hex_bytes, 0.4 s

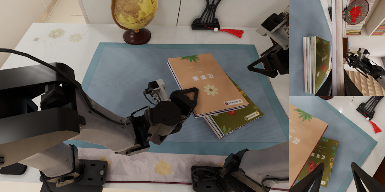R 349 369 345, -31 81 50, 78 -8 62, 67. L 139 406 252, 68 14 72, 11 -99 9, 18. Camera 548, -2 86 51, 100 2 0

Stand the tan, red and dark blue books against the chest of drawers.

8778AC95C7029F85FC440AA08568C07CA651856FFF
